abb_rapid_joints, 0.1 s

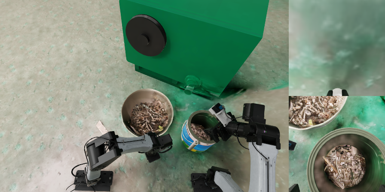R joints -12 59 76 -82 -29 -46, 208 -270 282, 45 40 -80, 65 -76 -2, 94. L joints -67 109 67 -49 1 -1, 125 8 17, -1 1 -100, -92 -40 1, 12. Camera -81 43 974, 54 1 -84, 2 -100 0
T_ROB_R: MoveAbsJ [-11.6,59.2,76.0,-82.4,-28.8,-45.6], vmax, fine, tool0;
T_ROB_R: g_MoveTo 94.0;
T_ROB_L: MoveAbsJ [-66.9,109.2,67.3,-48.9,0.5,-1.1], vmax, fine, tool0;
T_ROB_L: g_MoveTo 11.8;

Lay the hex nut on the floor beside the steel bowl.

T_ROB_R: g_MoveTo 94.6;
T_ROB_L: MoveAbsJ [-66.9,109.2,67.3,-48.8,0.5,-1.1], vmax, fine, tool0;
T_ROB_L: g_MoveTo 0.0;
